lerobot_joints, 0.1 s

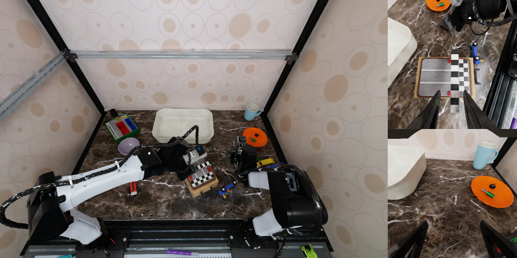R joints 3 91 25 36 4 -2, 389 -301 71, 87 -4 -50, -1 -100 6, 92. L joints -54 94 73 -32 6 8, 240 -60 175, 27 -57 -78, -90 -44 0, 39. Camera -58 -53 795, 64 -2 -77, -1 -100 1
{"right_j1.pos": 3.4, "right_j2.pos": 90.8, "right_j3.pos": 25.3, "right_j4.pos": 35.6, "right_j5.pos": 4.0, "right_j6.pos": -1.9, "right_grip.pos": 100, "left_j1.pos": -53.8, "left_j2.pos": 93.6, "left_j3.pos": 73.1, "left_j4.pos": -31.5, "left_j5.pos": 6.2, "left_j6.pos": 7.6, "left_grip.pos": 43}

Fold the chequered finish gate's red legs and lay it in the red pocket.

{"right_j1.pos": 3.4, "right_j2.pos": 90.8, "right_j3.pos": 25.3, "right_j4.pos": 35.6, "right_j5.pos": 4.0, "right_j6.pos": -1.9, "right_grip.pos": 100, "left_j1.pos": -54.7, "left_j2.pos": 94.3, "left_j3.pos": 74.8, "left_j4.pos": -30.8, "left_j5.pos": 5.6, "left_j6.pos": 7.5, "left_grip.pos": 43}
